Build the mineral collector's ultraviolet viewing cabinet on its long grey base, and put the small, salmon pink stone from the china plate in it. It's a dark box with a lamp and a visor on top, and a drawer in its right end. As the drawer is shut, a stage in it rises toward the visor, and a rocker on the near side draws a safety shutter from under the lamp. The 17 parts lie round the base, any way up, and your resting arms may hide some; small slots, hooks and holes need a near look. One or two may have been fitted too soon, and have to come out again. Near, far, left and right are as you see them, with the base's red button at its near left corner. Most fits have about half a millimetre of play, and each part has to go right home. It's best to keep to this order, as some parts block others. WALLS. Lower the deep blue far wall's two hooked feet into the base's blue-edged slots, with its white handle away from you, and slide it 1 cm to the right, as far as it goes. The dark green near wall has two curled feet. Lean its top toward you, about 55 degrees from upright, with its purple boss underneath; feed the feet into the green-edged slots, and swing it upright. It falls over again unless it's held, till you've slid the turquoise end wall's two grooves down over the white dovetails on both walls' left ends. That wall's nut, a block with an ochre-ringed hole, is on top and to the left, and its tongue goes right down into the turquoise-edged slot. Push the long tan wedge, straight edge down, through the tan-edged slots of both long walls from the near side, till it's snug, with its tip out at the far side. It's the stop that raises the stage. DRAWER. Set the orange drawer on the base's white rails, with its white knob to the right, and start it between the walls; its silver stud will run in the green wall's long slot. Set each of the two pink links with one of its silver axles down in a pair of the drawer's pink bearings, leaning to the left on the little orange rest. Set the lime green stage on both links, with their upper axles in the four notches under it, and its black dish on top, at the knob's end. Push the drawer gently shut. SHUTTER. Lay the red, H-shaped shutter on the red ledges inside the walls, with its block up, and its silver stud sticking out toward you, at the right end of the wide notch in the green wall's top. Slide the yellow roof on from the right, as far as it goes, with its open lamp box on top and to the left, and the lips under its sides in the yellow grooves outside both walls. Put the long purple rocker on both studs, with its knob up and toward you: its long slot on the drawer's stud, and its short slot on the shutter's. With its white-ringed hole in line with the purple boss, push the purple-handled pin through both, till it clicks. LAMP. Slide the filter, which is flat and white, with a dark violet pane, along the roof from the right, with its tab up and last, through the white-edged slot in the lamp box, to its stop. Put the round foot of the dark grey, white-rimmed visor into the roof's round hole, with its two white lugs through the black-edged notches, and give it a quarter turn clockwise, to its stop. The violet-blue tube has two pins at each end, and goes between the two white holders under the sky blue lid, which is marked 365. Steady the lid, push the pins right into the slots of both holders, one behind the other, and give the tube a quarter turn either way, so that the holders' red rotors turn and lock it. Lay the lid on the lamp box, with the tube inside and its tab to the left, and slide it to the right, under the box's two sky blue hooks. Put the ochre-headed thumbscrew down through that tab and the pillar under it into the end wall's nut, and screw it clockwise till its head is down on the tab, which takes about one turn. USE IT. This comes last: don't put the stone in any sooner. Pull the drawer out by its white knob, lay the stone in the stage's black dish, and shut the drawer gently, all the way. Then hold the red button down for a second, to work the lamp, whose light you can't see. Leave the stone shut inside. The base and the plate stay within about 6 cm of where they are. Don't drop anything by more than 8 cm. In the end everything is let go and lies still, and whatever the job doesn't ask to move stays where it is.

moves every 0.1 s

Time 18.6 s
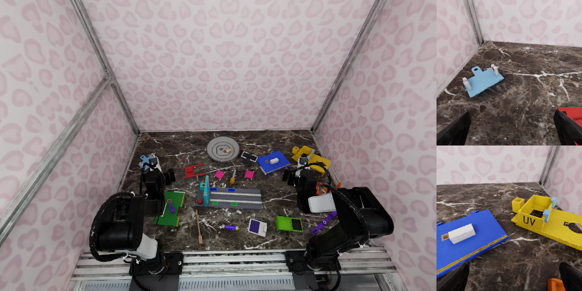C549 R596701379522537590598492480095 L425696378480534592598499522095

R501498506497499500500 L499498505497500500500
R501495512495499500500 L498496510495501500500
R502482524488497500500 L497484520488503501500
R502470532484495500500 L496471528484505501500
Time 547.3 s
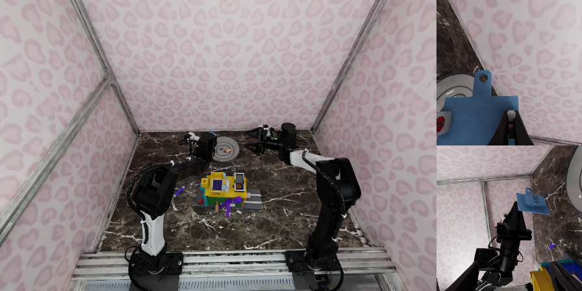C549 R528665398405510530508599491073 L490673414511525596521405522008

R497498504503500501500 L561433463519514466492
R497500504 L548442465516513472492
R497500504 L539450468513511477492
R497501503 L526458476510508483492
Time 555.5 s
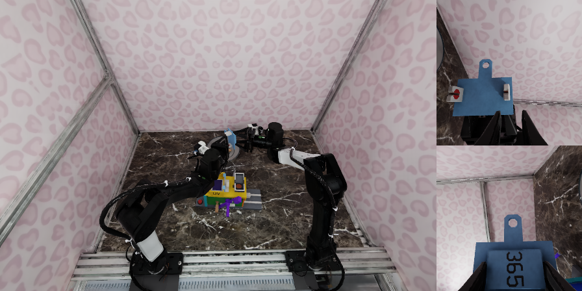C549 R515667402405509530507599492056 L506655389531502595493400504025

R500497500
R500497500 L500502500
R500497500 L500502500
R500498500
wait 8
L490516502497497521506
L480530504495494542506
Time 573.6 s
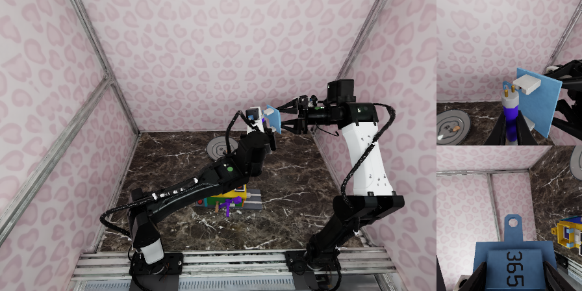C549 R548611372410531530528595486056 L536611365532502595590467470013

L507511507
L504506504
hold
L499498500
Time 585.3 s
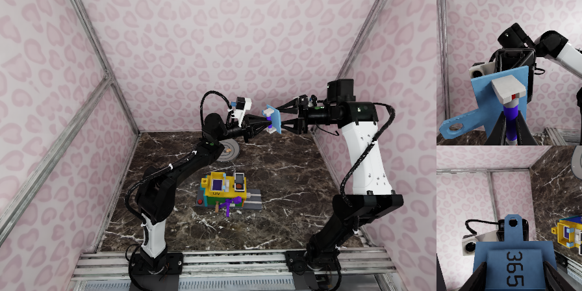C549 R547611372410531529528595486055 L543611368596472499496489401013

R503501502 L500500502503516496490
R503501502 L500500502502515497490
R503501502 L500500502501513497490
R502501502 L500500502501512497490
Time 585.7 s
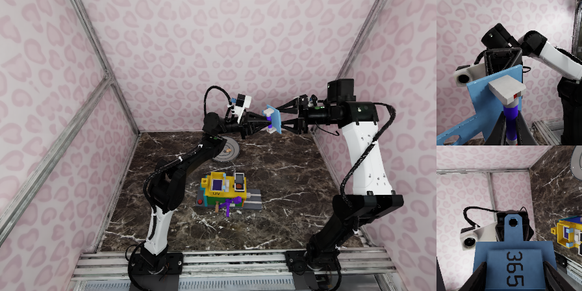C549 R547610372410531530529595487055 L543611367593470478476496403013

R502501502 L500501503500510497490
R502501502 L500501503500508497490
R502501502 L500501504499506498490
R503501502 L501501504498505498490
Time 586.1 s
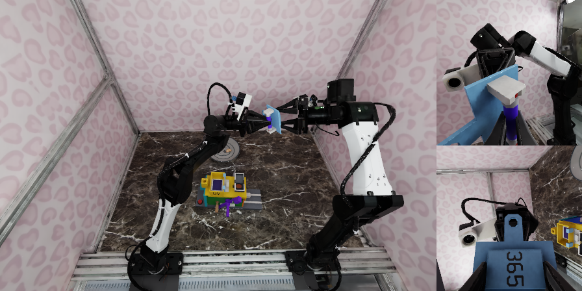C549 R547610372410532530529595487055 L542611367589470467465500406013

R503501502 L501500504497503498490
R503501502 L501500505496501498490
R503501503 L501500506496500498490
R503501503 L502500506496499498490
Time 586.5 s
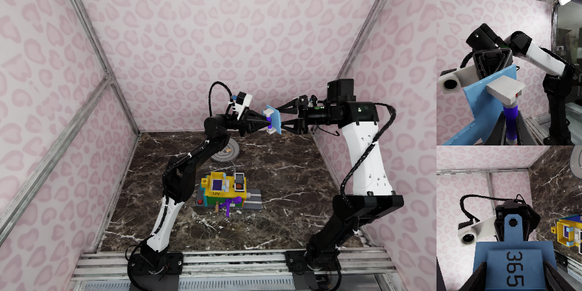C549 R547611372410532530529595485055 L542611366588470463461500408013

R503501503 L502499506497498498490
R502501503 L502500507497497498490
R502501503 L502500507497497498490
R502501503 L502501506497498498490
R501501503 L502500506497498498490
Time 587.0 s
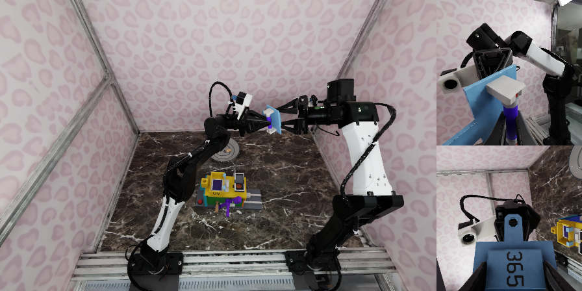C549 R547611372410532530529595485055 L542611367588470463461499408013

L501500505498498499490
L501500505498498499490
L501500504
L500499503
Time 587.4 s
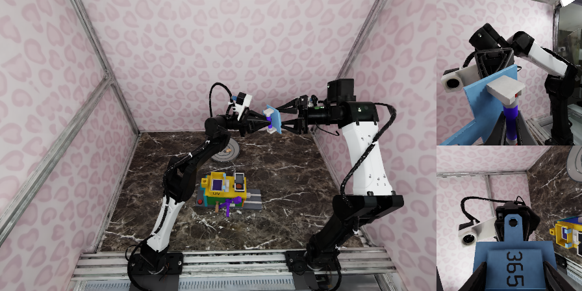C549 R548611373411533532530594485055 L543612368588469464462499407013

R499499499 L500498502
R499498498 L500498501
R499498498 L500498501
R499498498 L499498501
R499498498 L500498501
R499498498
R499498498 L499498501
R499498498 L499498501
R499498498 L499498500
R498498498 L499498500499500500514
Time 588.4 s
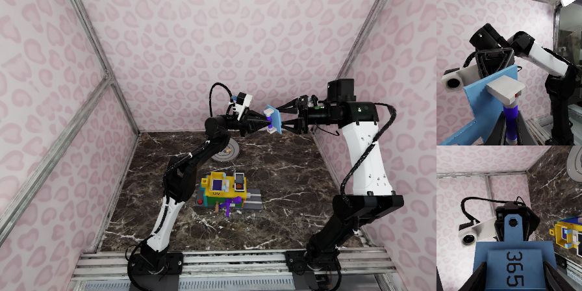C549 R548611373411533532530594484055 L543612368588469465462499407013

R498498498 L499498500499500500507
R498498498 L499498500499500500506
R500499501
R500499502
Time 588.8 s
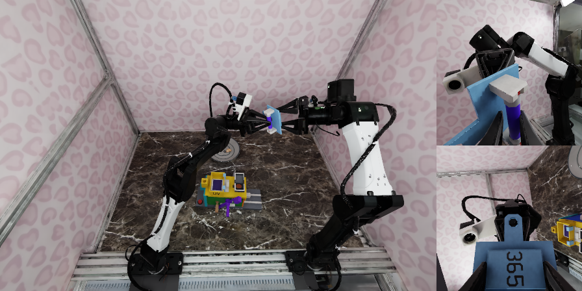C549 R548611372410532530528594483055 L543612368588468465463500407020

R500500502
hold
R501499502
R501499502
R501499502
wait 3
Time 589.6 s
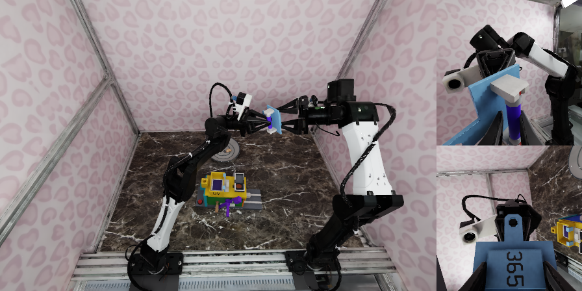C549 R548611372410532530528595484055 L543612368588468465463499407020

hold
hold
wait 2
L491499493502502499500
L483499488503504498500
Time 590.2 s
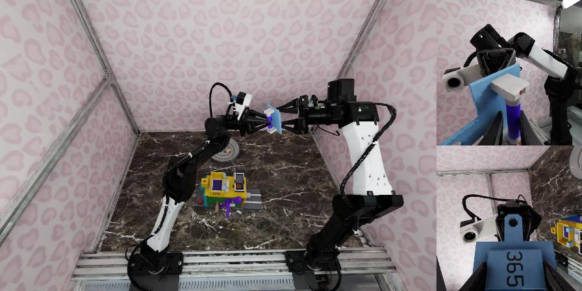C549 R548611372410532530529595485055 L543611367588468465462497408020

L483500487504504498500
L482502494504502499500
R501501502 L482505501504501500500
R502501502 L482507503504500500500
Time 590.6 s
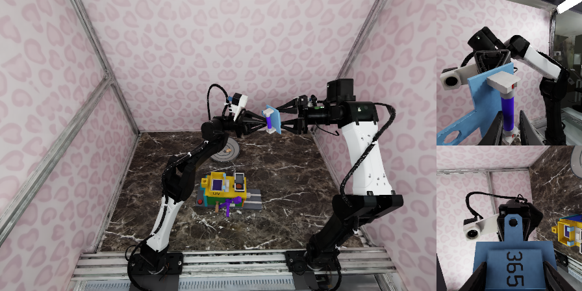C549 R547610372410532529528595485055 L539612367587466464460496408020

R502502502 L485508504504500501500
L489510505502500502500
L493512505
L494513507501499502500
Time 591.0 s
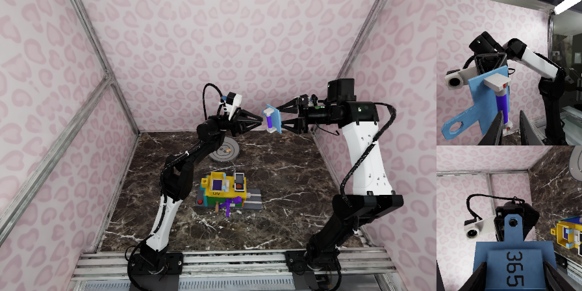C549 R548610373410532531529595486055 L535611367586465463461499408020

L495514508
L495515510501498502500
L495513508502499502500
L497512507
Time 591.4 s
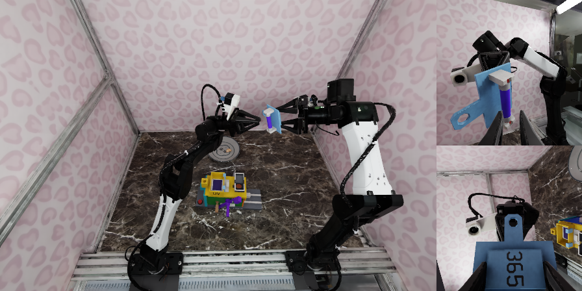C549 R548611373410532531529595485055 L533612369587465465462498408020

L498510504
L499510503
R499498499 L499510503
R499498498 L499510503
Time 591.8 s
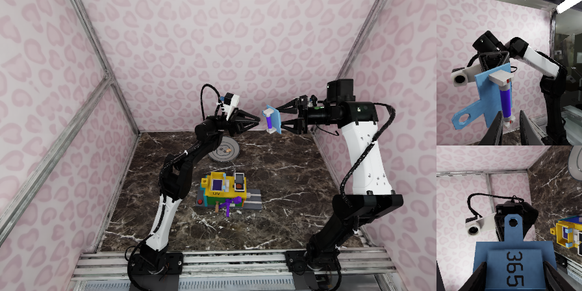C549 R548611373410532531529594485055 L533612369587466465462498407020

R500498499 L500509503
L500508504
L501507504
R499498499 L501506503
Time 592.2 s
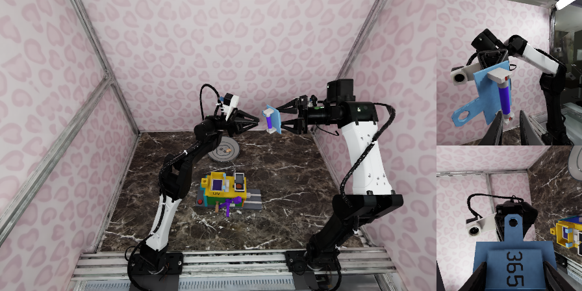C549 R548611373410532531529594485055 L532613369588468464462500407020

R499498499 L502506504
R500498499 L502505504
L501504503
L500502501
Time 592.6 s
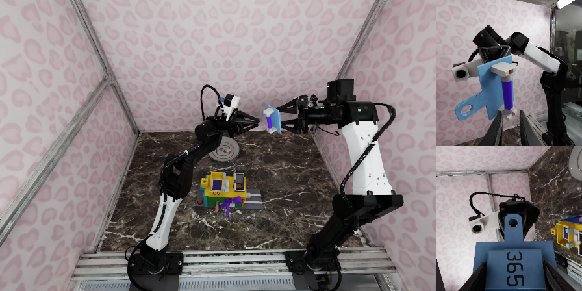C549 R548611373410532531529595485055 L533615370588468464462499407020

hold
hold
hold
hold
L500499500
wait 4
L501502518496494502500
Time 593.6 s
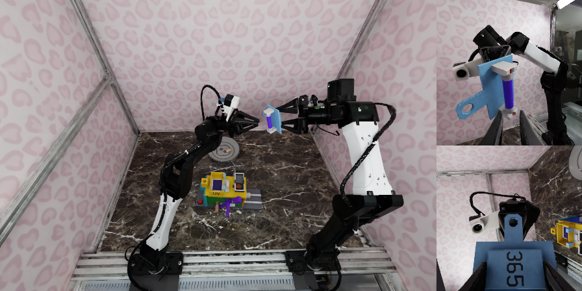C549 R548611372410532531529595485055 L533615370588468465462499407020

L501505537492488505500
R496507508515497492490 L488511557488480508500
R491514515530494483490 L473511567486473510500
R473529517540486476490 L454511563487470512500
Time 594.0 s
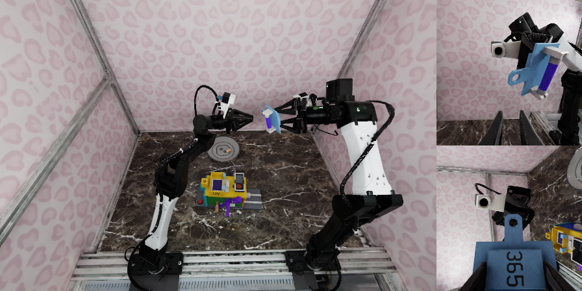C549 R546612374412535532536593498055 L529624388596475486481480404020

R457543515545480472490 L444511556490468514500
R444551508546474470490 L439520540492471516500
R441555505548472470490 L438532530492473518500
R441554500550470472490 L437546515490477520500
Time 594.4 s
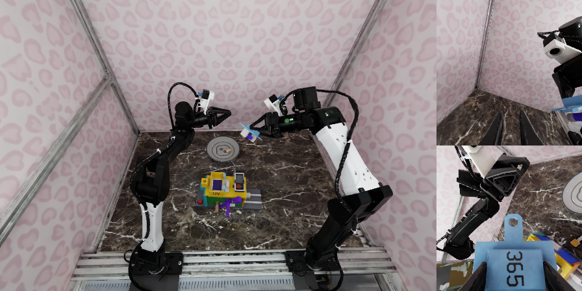C549 R527627371415547522552573544055 L508631402598491519515467407020

R441557498550468473490 L436553505489479521500
R443559492548467474490 L438555489489483521500
R444557487548466476490 L440552478490487521500
R448557480543467479490 L445549464490491520500
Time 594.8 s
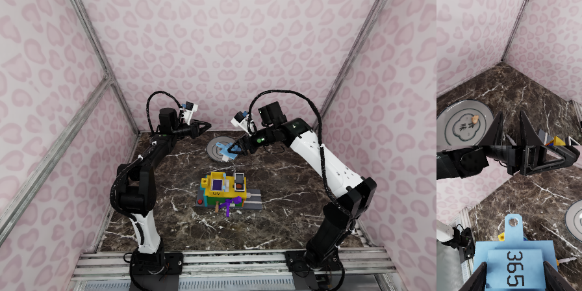C549 R509642364420558514543540581055 L489648403592513537539457418020

R452556475537468482490 L448548455490494520500
R461548475529473486490 L453547444489497518500
R468542477522477489490 L457545438488499517500
R479531484515485492490 L464542430488501514500
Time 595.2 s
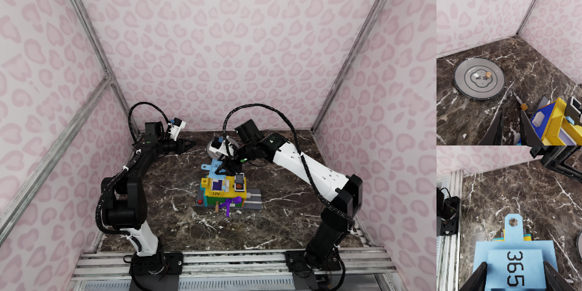C549 R495658351427568505515509599055 L469665387583538541556453431020

R486524490510490495490 L469539425487503513500
R493516497506495497490 L475534420487505510500
R496512501504498498490 L480529418487506508500
R495514505505499500490 L486523421488506505500
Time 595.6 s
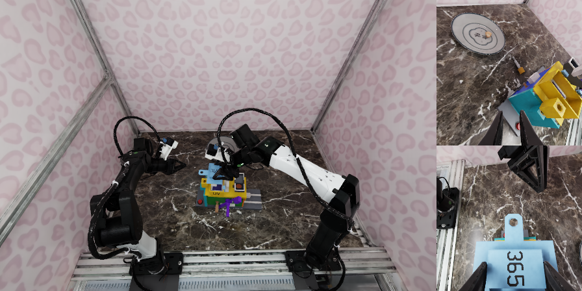C549 R493661349428569504509503600055 L459676365578553533561449439020

R493518506505499501490 L491517426489506503500
R496522503503499499490 L495510440492505501500
R498522500502499498490 L498507452495504499500
R498515500 L501503467497503498500
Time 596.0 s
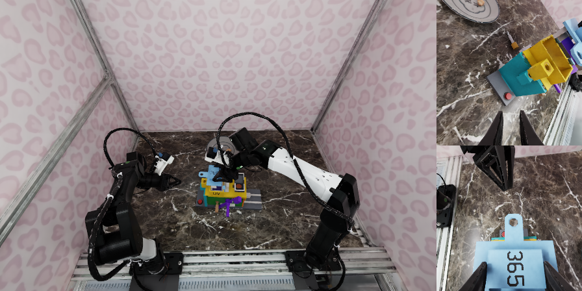C549 R492665349429570504509503600055 L455681348577559526561445444020

R498512500 L503501477499502498500
R498507501 L504498486
R497506501 L504497491502502498500
R498507500 L503497494502501498500
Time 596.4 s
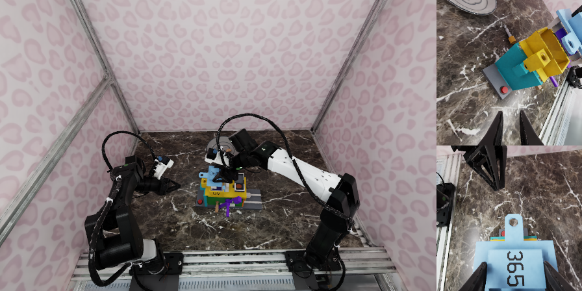C549 R492666349429570505509502600055 L455681345577559525561444444020

R498506500 L503497495502501498500
R499505500 L504497495502501498500
R499502501 L504497495502501498500
L504496496502501498500
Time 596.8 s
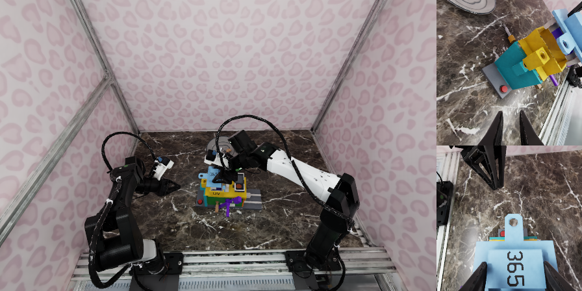C549 R492668349429570505508501600055 L456682344577559525561444443020

L503496498
L503497500
L502498500
L502498500
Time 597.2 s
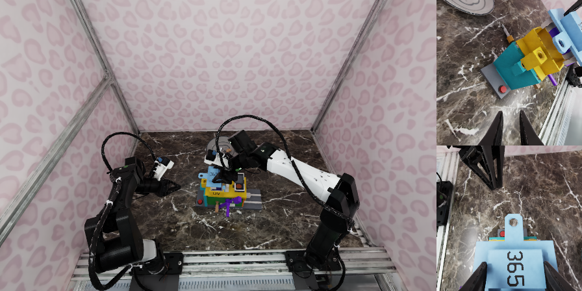C549 R492668349429570506508500600055 L456681344577558525560445443020

L501498500
hold
hold
hold
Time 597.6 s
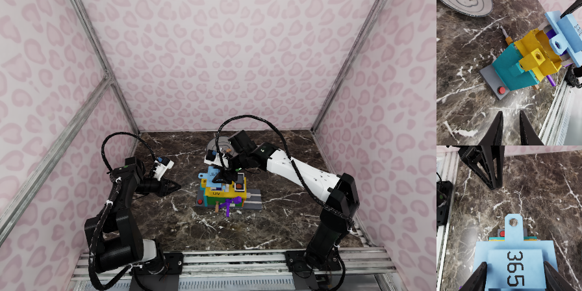C549 R492668349429570505508501600055 L456681344578557525560444442020

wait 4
R499501500501499501490
R500503500
R501505499500499500490
hold
R499497500
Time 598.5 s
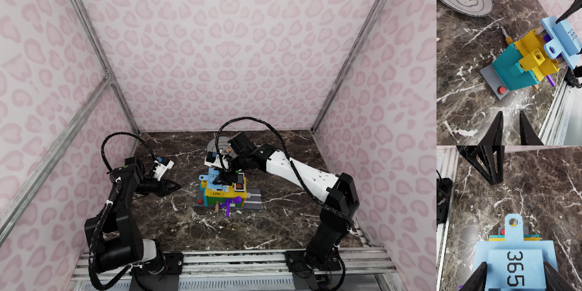C549 R492670349430571505508501600055 L456681344578557525560444442020

R498498501502500502490
R497499502502500502490
R498502502502500502490
R498503502
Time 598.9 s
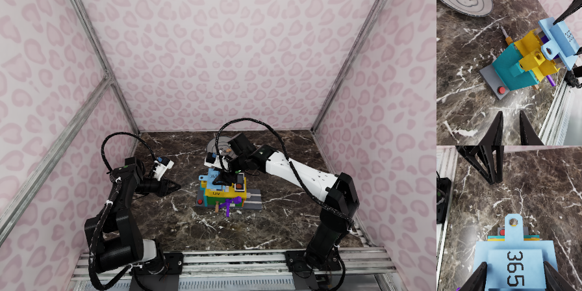C549 R492672349430571505508501600055 L456681344578557525560444442020

R499506502
R498506502
R498502502
R498502502
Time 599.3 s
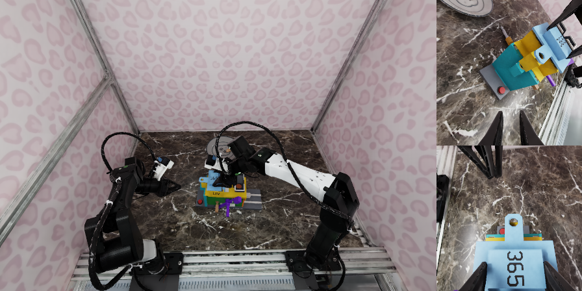C549 R492675349430571505508501600055 L456681344578557525560444442020

R499502502
R499503501
R500503501
R500503501500500501490
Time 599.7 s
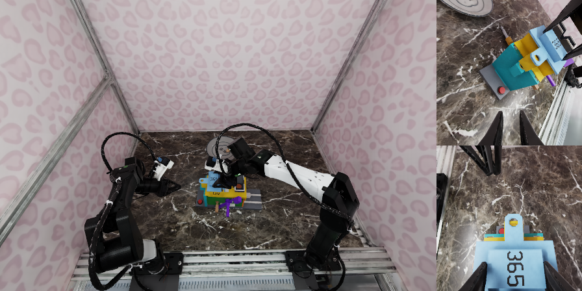C549 R492677349429571505508500600055 L456681344578557525560444442020

hold
hold
hold
hold
R502501500
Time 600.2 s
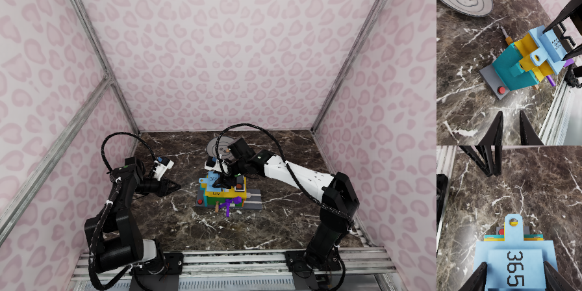C549 R491677349429570505507500600055 L456681344578557525560444442020

R504501500
R506501500
R508501500
R511502499
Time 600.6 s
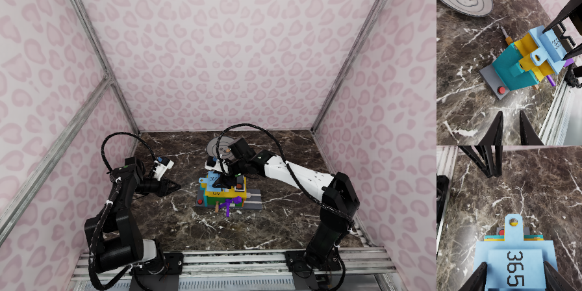C549 R491677349428569505507500600055 L456681344578557525560444442020

R513503498499501497490
R513503498499501497490
R513504498499501496490
R514505498499502495490
